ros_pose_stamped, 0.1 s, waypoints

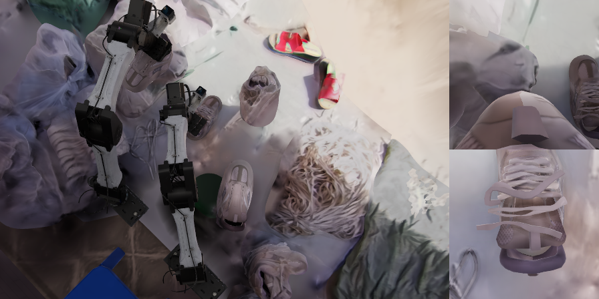R 358 213 206, 23 6 -97, 14 -99 -3, 94. L 436 391 421, 39 2 -92, 7 -100 1, 66. Camera 178 -137 1647, 13 12 -98, 70 -72 0
right_pose: {position: {x: 0.3582, y: 0.2132, z: 0.2057}, orientation: {x: -0.991, y: -0.067, z: -0.116, w: 0.025}}
right_gripper: {position: 0.0942}
left_pose: {position: {x: 0.4361, y: 0.3912, z: 0.4210}, orientation: {x: -0.979, y: -0.036, z: -0.199, w: 0.002}}
left_gripper: {position: 0.0664}

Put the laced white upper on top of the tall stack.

right_pose: {position: {x: 0.3548, y: 0.2074, z: 0.1922}, orientation: {x: -0.991, y: -0.066, z: -0.115, w: 0.004}}
right_gripper: {position: 0.0946}
left_pose: {position: {x: 0.4342, y: 0.3921, z: 0.4190}, orientation: {x: -0.980, y: -0.029, z: -0.198, w: 0.000}}
left_gripper: {position: 0.0267}
